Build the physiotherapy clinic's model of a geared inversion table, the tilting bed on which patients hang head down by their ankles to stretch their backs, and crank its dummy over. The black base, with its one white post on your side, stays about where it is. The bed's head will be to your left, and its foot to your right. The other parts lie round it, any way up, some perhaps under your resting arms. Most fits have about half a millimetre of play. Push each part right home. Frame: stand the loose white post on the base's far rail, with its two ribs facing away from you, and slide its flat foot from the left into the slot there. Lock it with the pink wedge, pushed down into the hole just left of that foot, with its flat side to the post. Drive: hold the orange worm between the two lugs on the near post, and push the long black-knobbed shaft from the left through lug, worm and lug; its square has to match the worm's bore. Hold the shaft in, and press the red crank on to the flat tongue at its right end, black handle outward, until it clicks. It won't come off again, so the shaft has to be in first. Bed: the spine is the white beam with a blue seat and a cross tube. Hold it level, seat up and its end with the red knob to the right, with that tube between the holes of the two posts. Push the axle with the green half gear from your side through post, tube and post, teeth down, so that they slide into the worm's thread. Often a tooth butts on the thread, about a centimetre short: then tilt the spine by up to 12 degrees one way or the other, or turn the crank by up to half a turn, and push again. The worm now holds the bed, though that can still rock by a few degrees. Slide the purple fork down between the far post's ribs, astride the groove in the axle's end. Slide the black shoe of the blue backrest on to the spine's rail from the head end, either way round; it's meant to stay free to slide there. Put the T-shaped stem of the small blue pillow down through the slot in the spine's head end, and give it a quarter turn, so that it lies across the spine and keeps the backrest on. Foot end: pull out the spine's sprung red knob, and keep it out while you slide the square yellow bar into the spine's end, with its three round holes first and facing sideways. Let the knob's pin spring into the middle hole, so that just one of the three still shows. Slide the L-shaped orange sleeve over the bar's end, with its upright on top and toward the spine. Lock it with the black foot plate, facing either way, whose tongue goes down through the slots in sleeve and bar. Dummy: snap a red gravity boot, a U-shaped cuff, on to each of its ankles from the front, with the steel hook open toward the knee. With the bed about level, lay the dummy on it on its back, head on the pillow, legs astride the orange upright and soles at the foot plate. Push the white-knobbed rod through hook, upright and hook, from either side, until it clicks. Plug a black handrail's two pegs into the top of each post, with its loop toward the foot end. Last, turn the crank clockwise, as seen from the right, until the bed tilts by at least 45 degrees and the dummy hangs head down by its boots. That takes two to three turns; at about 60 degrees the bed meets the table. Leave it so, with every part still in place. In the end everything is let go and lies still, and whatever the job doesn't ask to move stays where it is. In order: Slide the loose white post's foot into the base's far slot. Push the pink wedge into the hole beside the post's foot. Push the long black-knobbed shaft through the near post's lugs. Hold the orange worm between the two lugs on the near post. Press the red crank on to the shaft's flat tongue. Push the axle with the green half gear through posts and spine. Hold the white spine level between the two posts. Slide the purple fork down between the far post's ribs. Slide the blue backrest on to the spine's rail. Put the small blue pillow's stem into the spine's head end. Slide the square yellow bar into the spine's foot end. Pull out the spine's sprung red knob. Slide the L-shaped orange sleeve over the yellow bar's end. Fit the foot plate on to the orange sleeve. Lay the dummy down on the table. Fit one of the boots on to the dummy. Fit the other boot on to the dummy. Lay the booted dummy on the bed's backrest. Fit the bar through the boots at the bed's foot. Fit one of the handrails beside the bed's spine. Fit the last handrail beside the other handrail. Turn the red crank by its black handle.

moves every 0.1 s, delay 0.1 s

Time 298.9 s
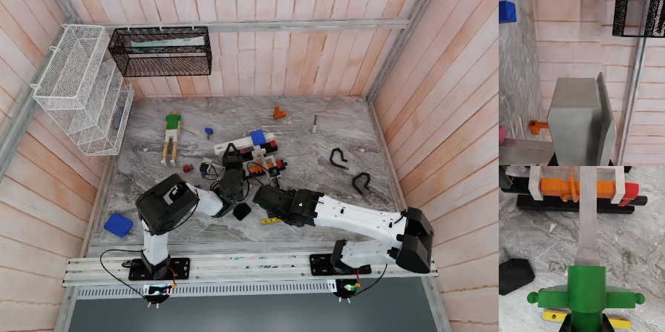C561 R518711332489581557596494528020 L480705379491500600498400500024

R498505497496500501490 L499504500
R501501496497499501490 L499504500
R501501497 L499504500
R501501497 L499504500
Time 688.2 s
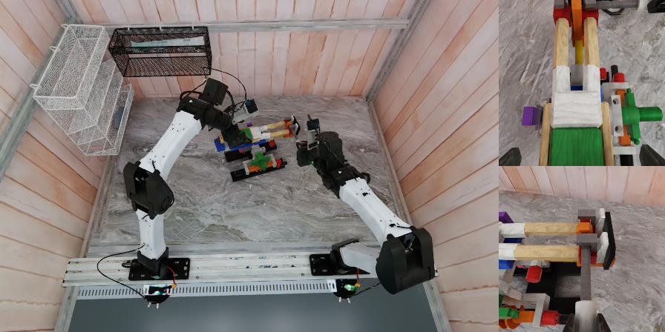C561 R540695375468551580594510531016 L494689383563575521529502404088

R492499509
R493497511
R494495512503500500490
R494496513503500500490
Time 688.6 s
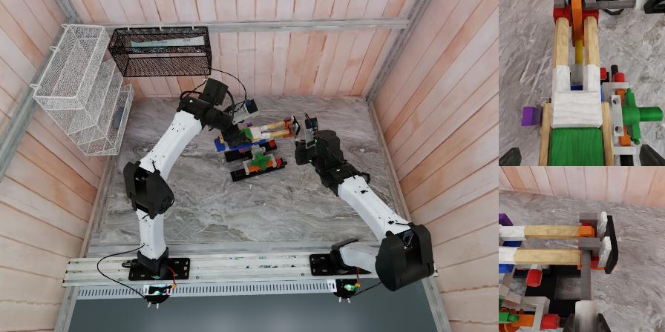C561 R539695377469551580595509531016 L494689383563575521529502404088

R495496513503500500490
R495496511503500501490
R495495510504500501490
R498497506503500501490
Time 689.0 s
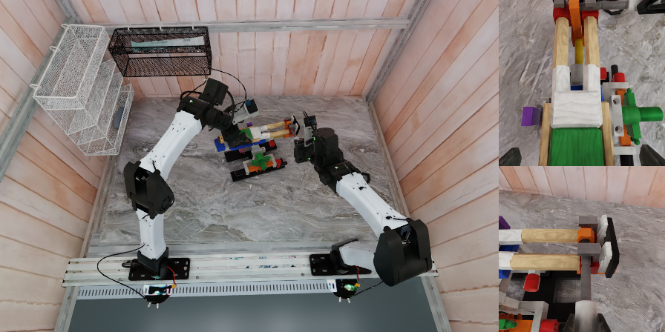C561 R538695378469552580595509531016 L494689383563575521529502404088

R501499503502500500490
R501499503
R500499503
R499499502
R499499502
R499499502
R499499502
R499499502
R499499502
R500499502
R500499502
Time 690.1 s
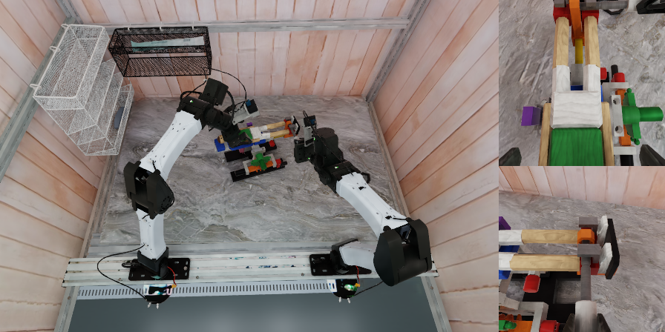C561 R538695379469551580595509531016 L494689383563575521529502404088

hold
R499499502
R499499502
R496498506
R494496511500500499490
R492496514
R493495515501501500490
R494496512
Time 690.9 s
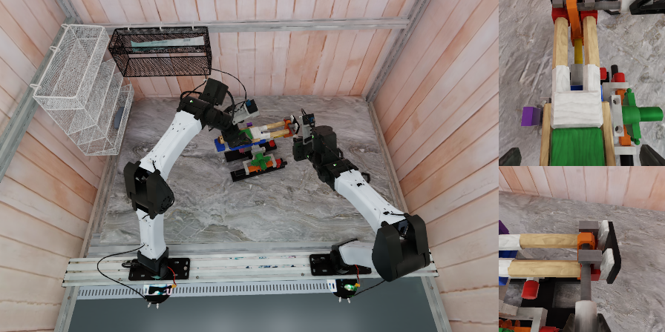C561 R537695381469551580595508531016 L494689383563575521529502404088

R495496511
R495495511
R495495512
R496495512
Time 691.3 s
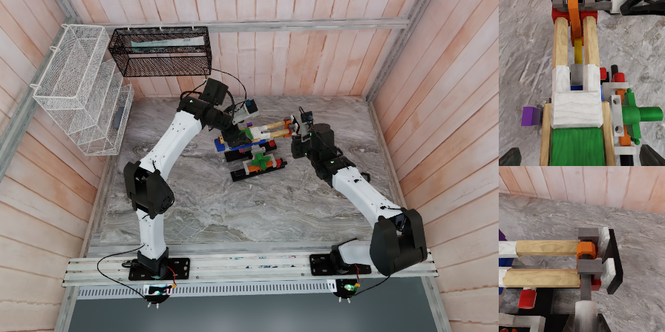C561 R536696383470551581595508531016 L494689383563575521529502404088

R496495512
R497495510
R497495507
R500497504
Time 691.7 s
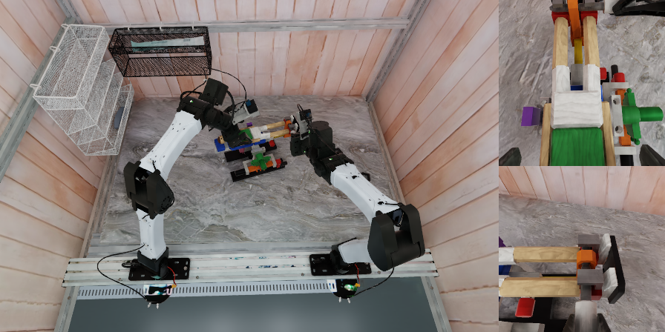C561 R536696385470551581595508530016 L494689383563575521529502404088

R502498501
R502498501
R500498501
R499498501
R499498501
R499498501
R499498501
R499498501
R499498501
R499498501
R499498501
R500498501
R500498501
R500498501
R498498504500498500490
R496497507500497500490
R496497508500497500490
R496497508500497501490
R497497505
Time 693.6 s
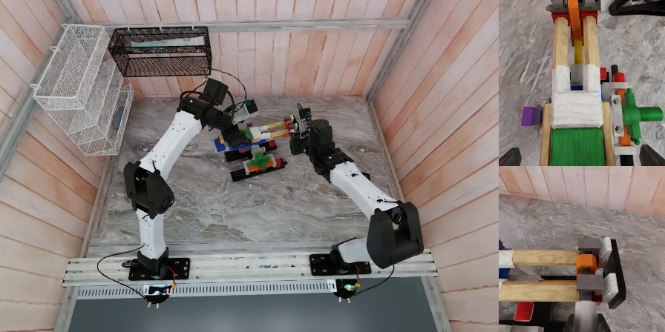C561 R536695387469551580595508532016 L494689383563575521529502404088

R497497504
R498498502501499500490
R499498499501501500490
R499499499
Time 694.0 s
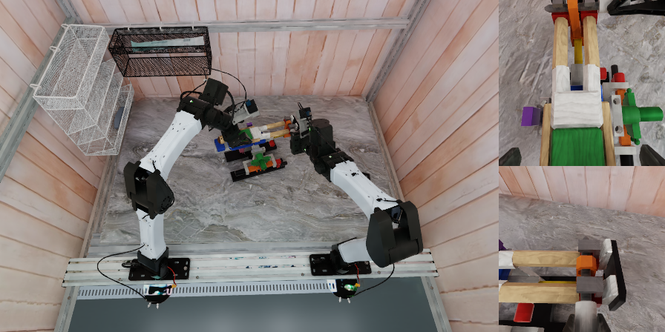C561 R536695387468551580594508532016 L494689383563575521529502404088

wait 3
R501500501500501501490 L500496493500499499500
R501501501499501500490 L501492486500498498500
L498486477500497497495
R500501501 L494471471503496495495
R500501501499500500514 L490460465506495494491
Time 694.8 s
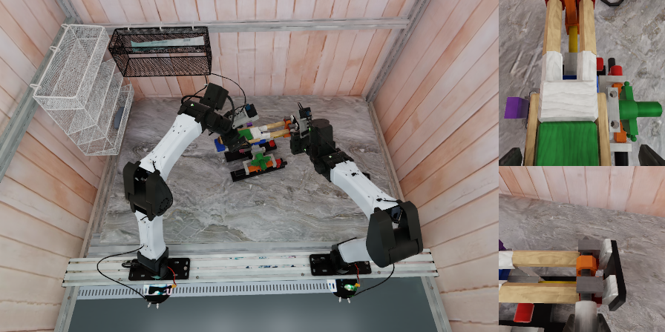C561 R536695387468551580594508532016 L492693380562576519532498405085

R500501501499500500512 L486459461507493494494
R502490498499499500511 L485468458506493493490
R503483493497498499500 L485476458504492493493
R504478489495498498500 L487487459503492493488
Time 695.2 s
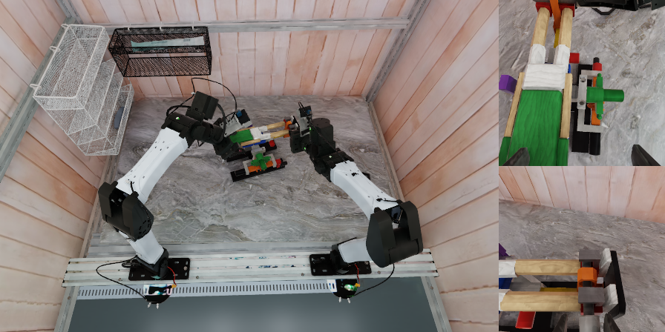C561 R535693388468548582594508533027 L487684367564573525537500407074

R505477485494497498500 L488492461503492492491
R510494491489503497500 L490500465504492492486
R515511497485508496500 L491505469505491492490
R520520504480513495500 L495511478506490491485
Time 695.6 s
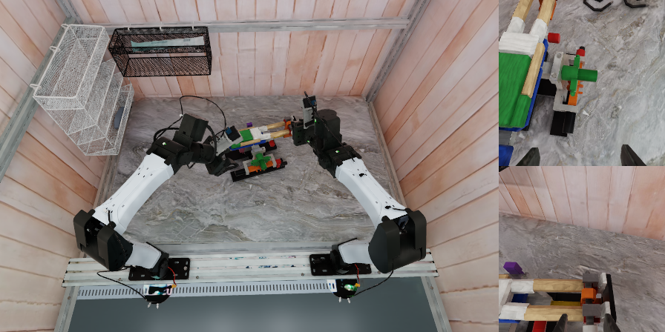C561 R536680388467544584594508533027 L482687353565570530543498410058

R526524508476517495500 L498515484507489491489
R537530510470521494500 L503518496509488490484
R546536507466525493500 L507519505511487488489
R554552500460526493500 L511518516513486487494
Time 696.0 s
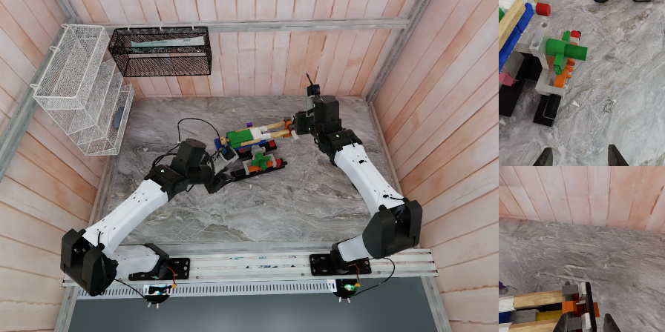C561 R541678395480554582598509518027 L481698345565567536551497414038

R559566491454526493500 L514516524515484486500
R558579480450522496500 L516503530518484484500
R555582471447520499500 L517494532519484482500
R551583460446518502505 L515484532520484481500
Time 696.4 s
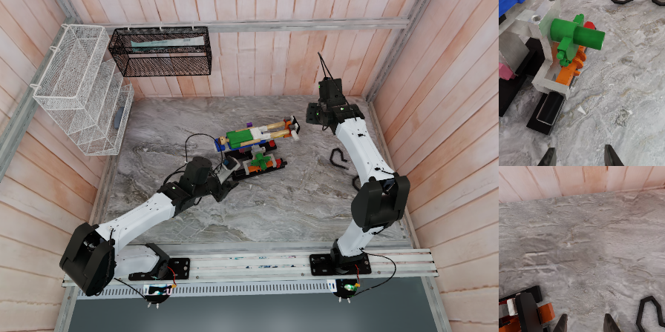C561 R558690401500577564599507491027 L483711348564559549561499421035

R546578455447516505505 L513476529520485480500
R539574449447514508500 L510472525519487481500
R533569446448513510500 L507471521517488481500
R524560447451510512500 L505472517515490483500
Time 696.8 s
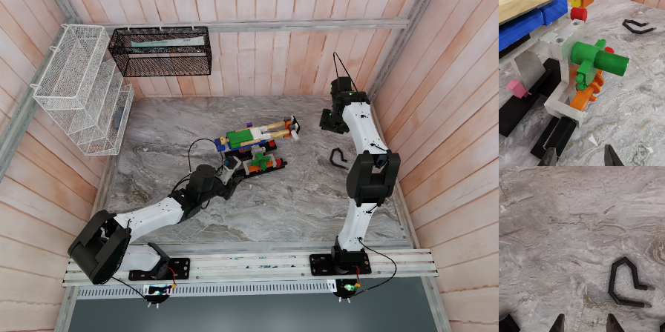C561 R574710399505596528596503472031 L487712355564544563570501429035

R516553448454507513500 L504473513513491485500
R507541453461504512500 L503474509510495490500
R501531457466502511500 L503476505508499493500
R495522461471500510500 L502481503505500495500
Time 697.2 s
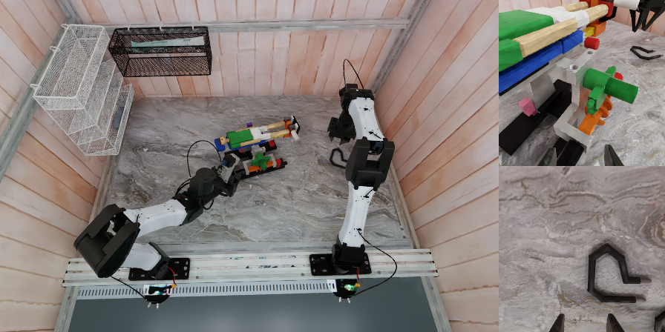C561 R583726395498600500593502463031 L488709358563532571575500434035

R493516465474499508500 L502484502504500496500
R494511469480499505500 L502485502504500497500
R496508471484499502500 L501485502504500497500
R497505471485499502500 L501485503504500497500
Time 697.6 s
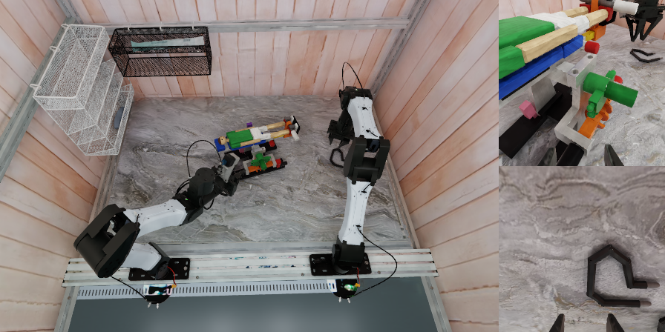C561 R582730395495599492593502463031 L488708358563531571575500434035

R496505471485499502500 L501485502504499497500
R496505471485499502500 L502485502504500497500
R496505471485499503500 L502485502504500497500
R496505471485499503500 L501485502504500496500
R496505471485499502500 L501485502504500497500
R496505471485500502500 L501485502504500497500
R496505471485500502500 L502485502504500497500
R496505471485500502500 L502485502504500497500
R496505471485500502500 L502485502504500497500
R496505471485500502500 L501485502504499497500
R496505472485500502500 L501485502504499497500
R497505474486500502500 L501485502504500497500
R497504477488500502500 L502485502504500497500
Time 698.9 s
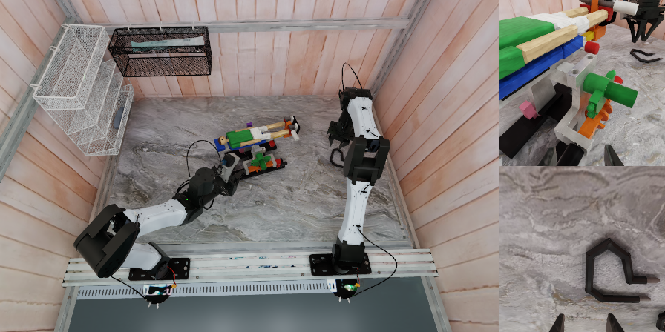C561 R582730393494599488593501463031 L488708358563531571575500434035

R498501481490500502500 L502485502504500497500
R497500483492500502500 L501486502504500497500
R497500483492500502500 L501485502504500497500
R498500484492500502500 L501486502504500497500
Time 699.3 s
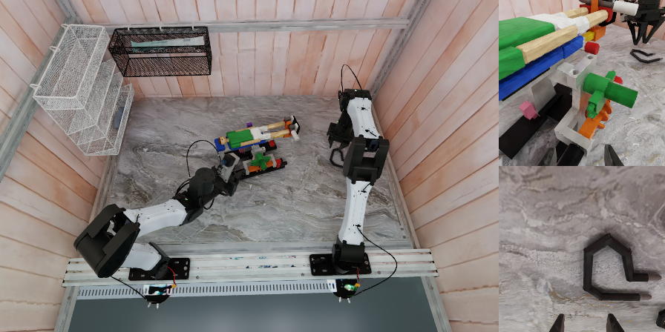C561 R582731392494599486593500463031 L488708358563531571575500434035

R498500484492500502500 L501486502503500497500
R498500484492500502500 L501486502503500497500
R497500484492500502500 L501486502503500497500
R498500484492500502500 L502486501503500497500
R498500485493499501500 L502486501504500497500
R498500487493499501500 L502487501503500497500
R498501487494500501500 L501488502503500497500
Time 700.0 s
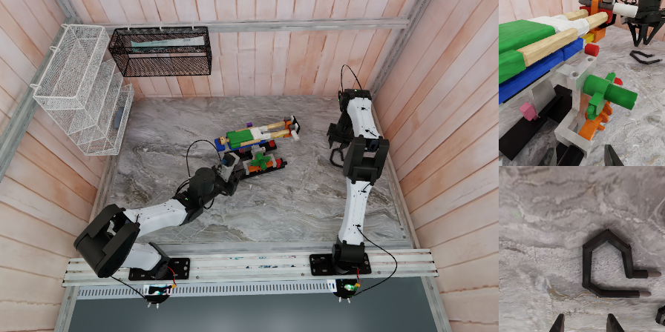C561 R582731391494599484593500463031 L488708358563530571575500434035

R498501487494500501500 L500488502503499498500
R498501488494500501500 L501488501503500498500
R498500489495500501500 L501488501503500498500
R498499489495499501500 L500488501503500497500
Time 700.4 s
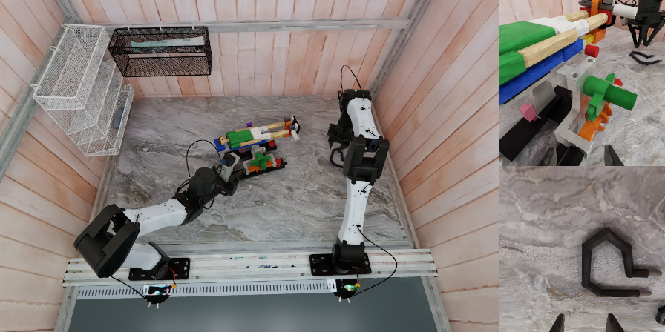C561 R582731390494598483593500463031 L488707358563530571575500434035

R498500489495500501500 L500489501503499497500
R498500489495500501500 L501489501503500497500
R498500489495500501500 L501489501503500498500
R498500489495500501500 L500490501502500498500
R498499489495500501500 L500490501
R498499490495500501500 L500490501502500498500
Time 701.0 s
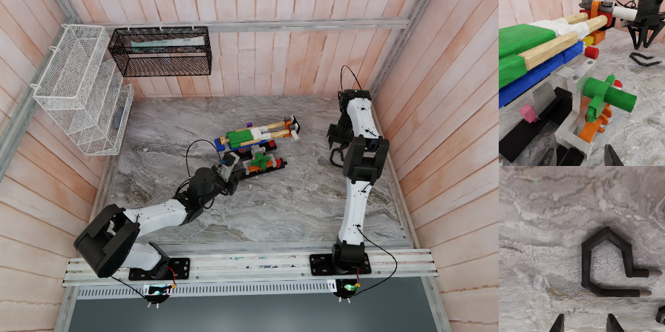C561 R582731390494598483593500463031 L489707359564529571575500434035

R499498492496500501500 L501490500
R499499494497500501500 L501490500
R499499495 L501490500502500498500
R499499495 L501490500502500498500
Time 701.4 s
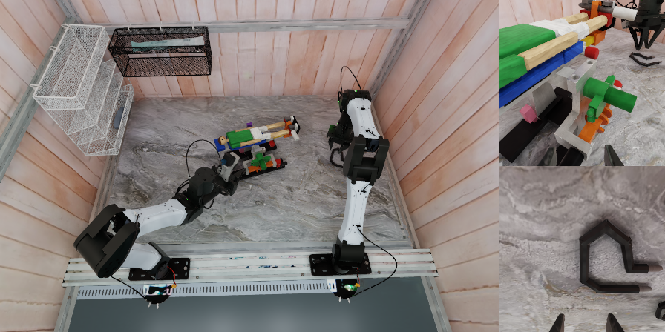C561 R582731389493598481593499463031 L489707359564529571575500434035

R499499495 L501490500502500498500
R500504500499500501500 L500491501
R501509505501500502500 L500490501502499498500
R501512507 L500491501
R501515508502500503500 L500492501
R500512506502500502500 L500493501
R499508504503500501500 L500493501
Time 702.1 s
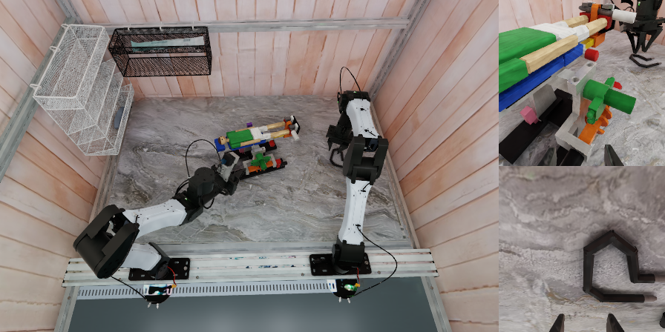C561 R581734390492598482593501463031 L489706359564529572575500434035

R498508502 L501493501
R498508501 L501494500
R497505503503500500500 L500497500
R497503504504500500500
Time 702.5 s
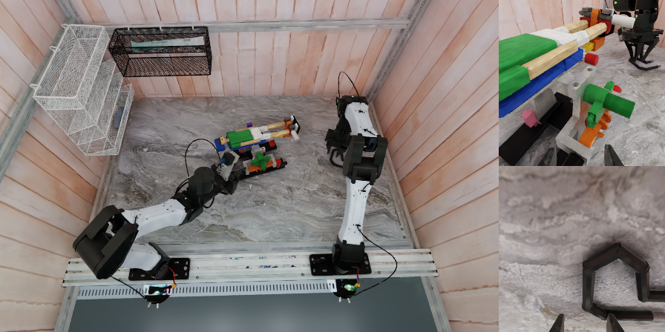C561 R581739389492598480593501463031 L489705359564527572575500434035

R497502504505500500500
R497502503504501500500
R497500504505501500500
R497499505505501500500
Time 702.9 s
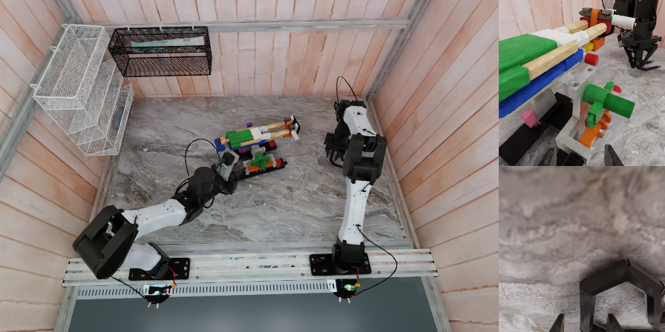C561 R581743388491598480593500463031 L489705359564527572575500434035

R497498505505501500500
R498498506504501500500
R498498505503501500500
R497498505503501500500
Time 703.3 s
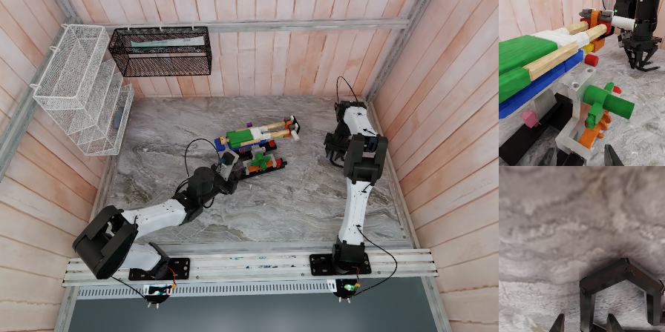C561 R581743388492598482593501462031 L489704359564527572575499434035

R501498505503500499500
R505498505503500498500
R505498505503500498500
R504498505503500498500
R502498505503500498500
R502498505503500498500
R503498505503500498500
R503498505503500498500
R503498505503500498500
R502498505503500498500
R502498505503500498500
R503498505502500498500
R503498505503500498500
R503498505503500498500
R503498505503500498500
R503498505503500498500
R504496508504500498500
R504495511506499497500
R504494510505499497500
R503494509505500497500
R503494507504500498500
R503494507503500498500
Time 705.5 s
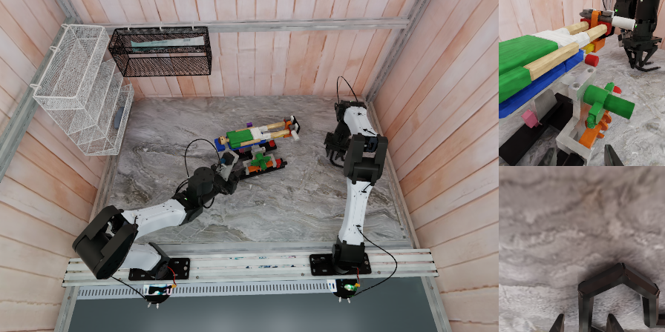C561 R582743389493598483593500463031 L489705359564527572575500434035

R501496503501500500500
R499497500500500501500
R499497501
R498497501
R499497501
R499497501
R499497501
R498497501
R498497501
R499497501
R499497501
R499497501
R499497501
R499497501
R498497501
R498497501500500500469
R499498501500500500469
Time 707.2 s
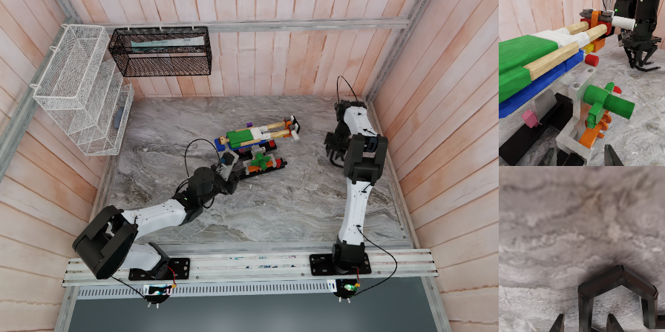C561 R582743389493598484593500463023 L489705359564527572575500434035

R499498501500500500487
R499498499499500501493
R500498499499500501493
R500498499499501501493
R499498499
R498498500
R498498499
R498498499
R499498499
R499498499
R499498499
R498498499
R498498499
R499498499
R499498499
R499498499
R499498499
R499487499
R500476498
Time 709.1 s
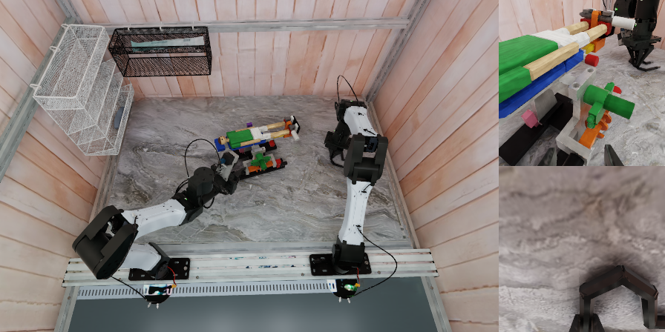C561 R582743390493599485593501463008 L489705359564527572575500434035

R496467497
R492462494498501499493
R484465495504505499493
R478470497510509498493
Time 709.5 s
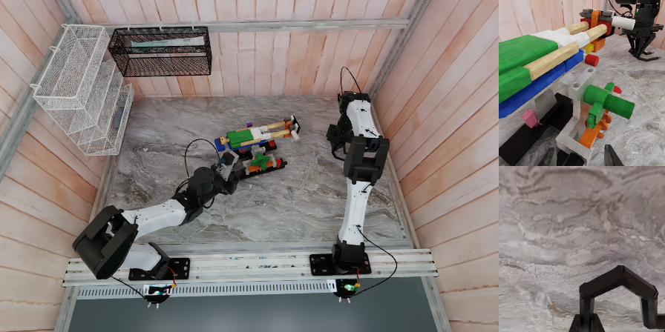C561 R582733393494599488592501462008 L489705359564527572575500434035

R470465497517512500493
R467458503523515501493
R469454506527517503493
R471455507527518505493
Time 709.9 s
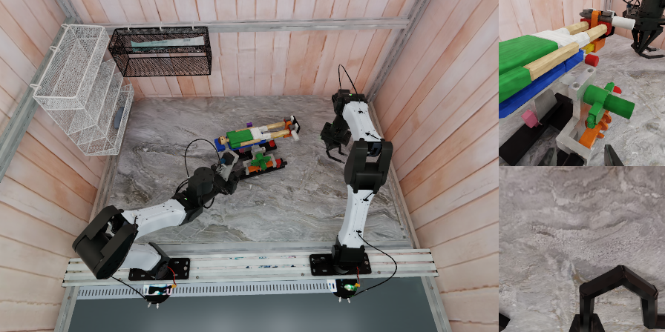C561 R574726389494600497589504455008 L489705359564527572575500434035

R473458503526518507493
R473460500526518509493
R473459497526518511493
R472457496526517513493
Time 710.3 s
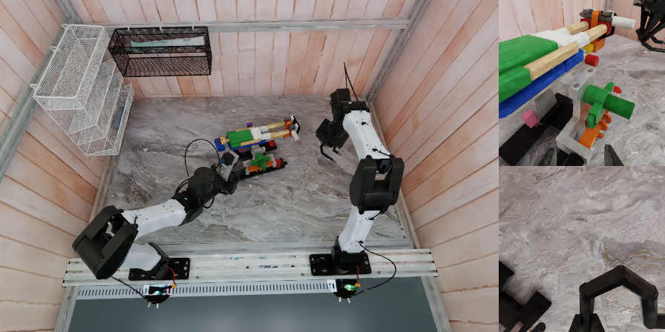C561 R565712385490597524579522443008 L489705359564527572575500434035

R472455495526516516493
R473456493526516518493
R473457489525515520493
R472456488525514522493
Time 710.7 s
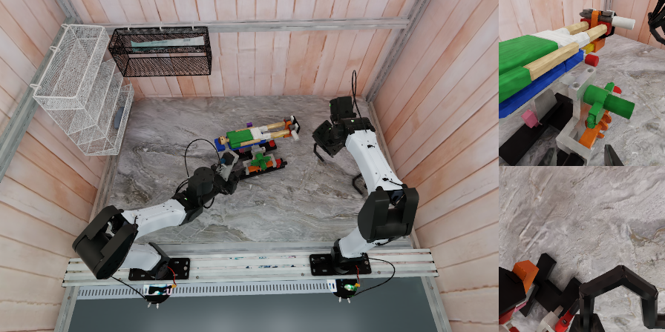C561 R557700379483587546566545440008 L489705359564527572575500434035

R471454487525512525493
R471454486525511527493
R469452485525509530493
R467450484526508532493
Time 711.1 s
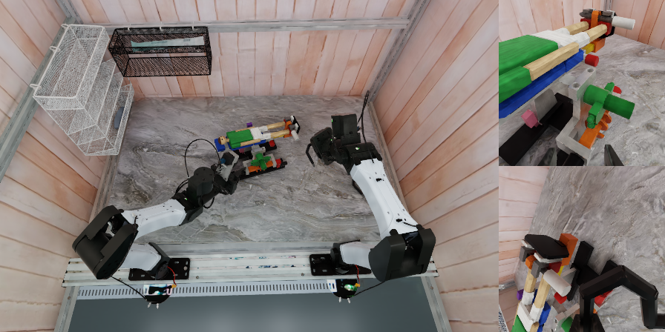C561 R549689371472570565547569445008 L489705359564527572575500434035

R466448489527506534493
R467446493529506535493
R462452505528504533493
R458456513527502530493
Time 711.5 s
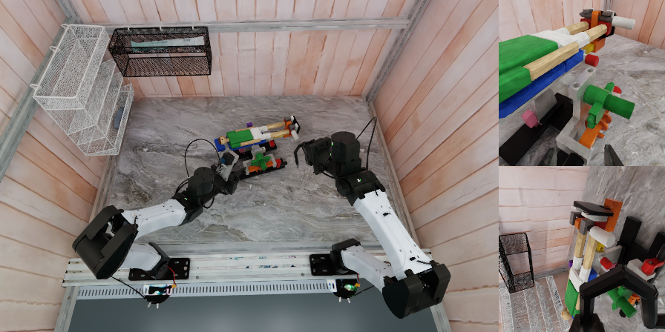C561 R538679363458545579521589461008 L489705359564527572575500434035

R455461522527502525493
R455464526527502521493
R458471527527504514493
R462476525527505510493
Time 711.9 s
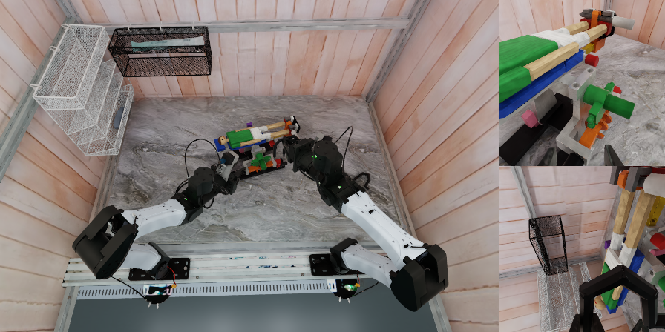C561 R522676367449522583505597476008 L489705359564527572575500434035

R470480520524506507493
R476483516522507505493
R484483511519507504493
R488486508517506503493
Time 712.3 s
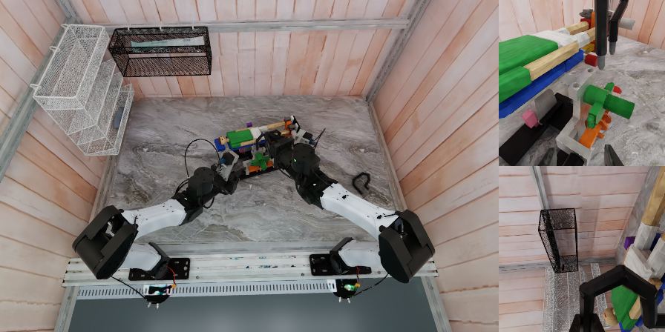C561 R509677373449509586502599490008 L489705359564527572575500434035

R499488504512505502493
R506490501508505501493
R507490500506504501493
R506490499505503502493
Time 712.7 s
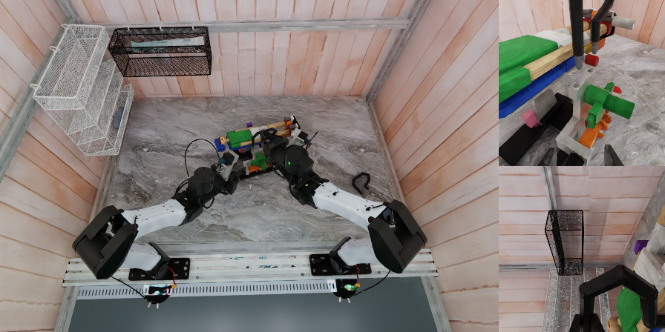C561 R507677375452504588501600496008 L489705359564527572575500434035

R505490498505502502493
R504490498505502502493
R504490498505502502493
R504490498505501502493
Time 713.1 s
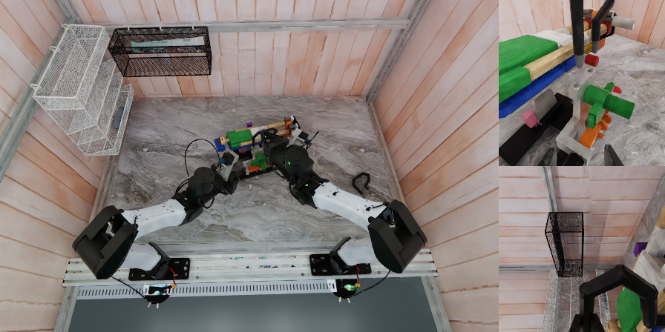C561 R507677375453504588502600496008 L489705359564527572575500434035

R504490498505501502493
R504490498505501502493
R504490498505501502493
R504490498505501502493
R503490498505501502493
R503490498505501502493
R503490499505501502493
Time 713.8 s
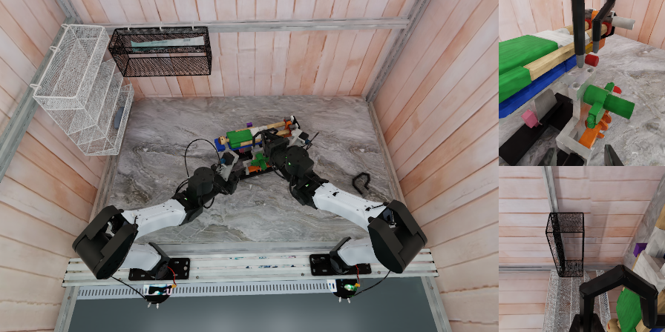C561 R508677375453503588501600497008 L489705359564527572575500434035

R503492499504501501493
R503493499503501501493
R502493499503501501493
R502494499
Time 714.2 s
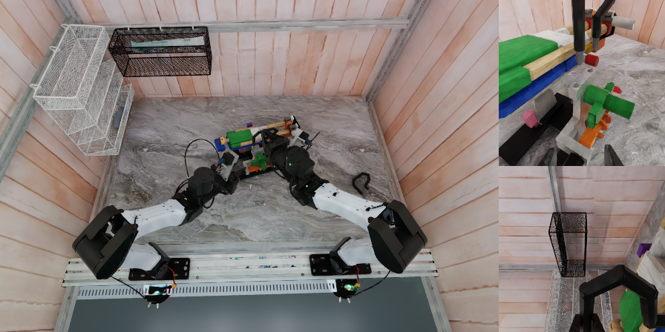C561 R508676375453501588501600499008 L489705359564527572575500434035

R502494499
R502494499
R502495499
R502494499
R502495499
R502495499
R502495499
R502495499
R502503503502501500493
R501512506501501499493
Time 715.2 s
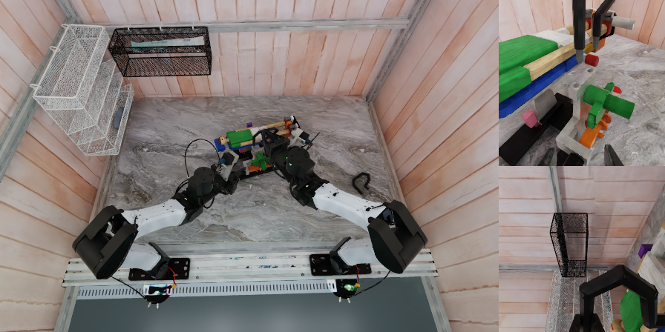C561 R508676375453501588500600500008 L489705359564527572575500434035

R502516508501502498493
R500520508
R501518507
R502513506
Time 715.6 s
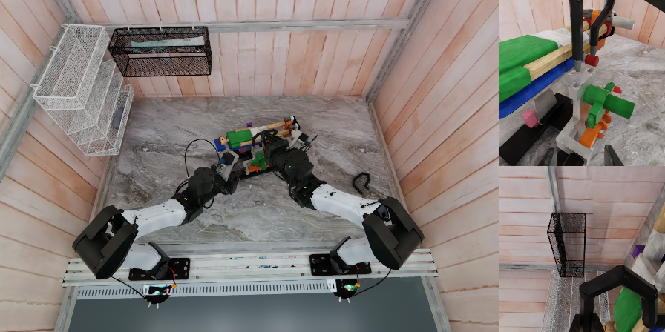C561 R508679375453500588501600501008 L489705359564527572575500434035

R501511505
R500512504
R500511504
R500509504
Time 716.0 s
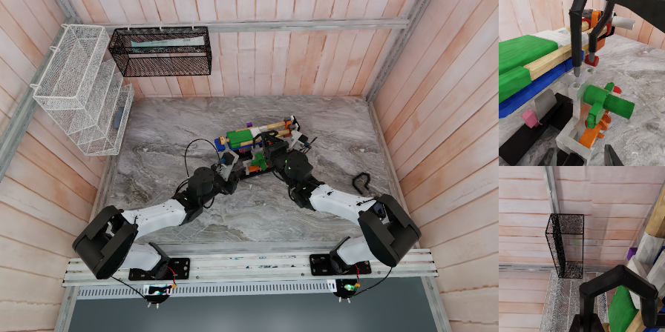C561 R508681376454499589501600501008 L489705359564527572575500434035

R498505502
R496503500499499500493
R496504500
R497504501
R498503502
R498504502
R498504502
R498504502
R498504502
R498504502
R498503502
R498503502
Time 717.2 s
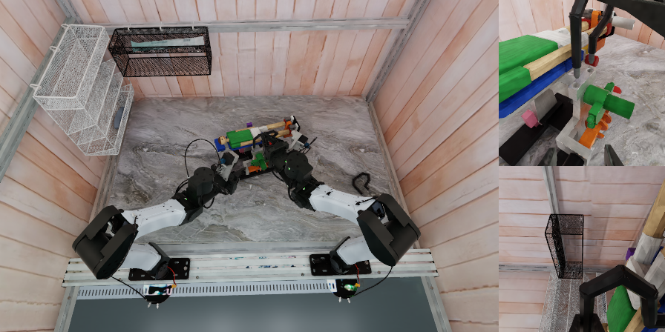C561 R508682376454499589501600501008 L489705359564527572575500434035

R498502501
R498501501
R498501501
R499501501
R499501501
R499502501
R498501501
R498501501
R498501501
R499501501
R498505501
R498508501
R499511501
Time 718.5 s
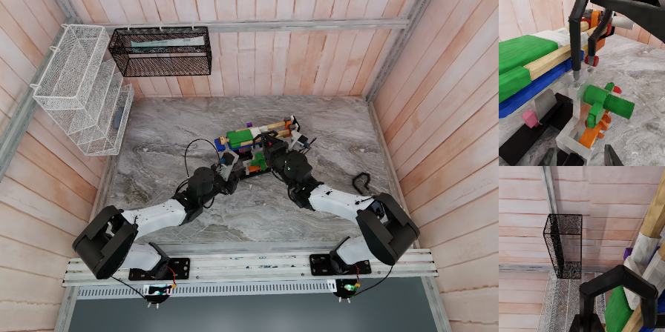C561 R508682376454500589501600501008 L489705359564527572575500434035

R500511501
R501513500
R501514500499499500493
R500516499
